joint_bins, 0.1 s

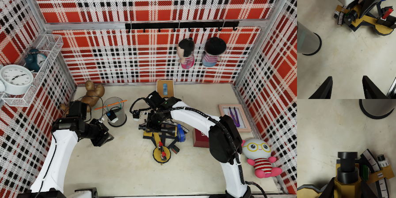R joints 42 121 101 -50 -16 -37, 338 56 111, 7 42 -90, 99 -16 0, 36. L joints 3 69 61 -62 29 53, 257 235 198, 32 -47 -82, -82 -57 1, 46. Camera -124 52 898, 64 0 -77, -1 -100 -1

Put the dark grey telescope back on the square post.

128 129 127 130 128 128 0 128 128 128 128 128 128 126
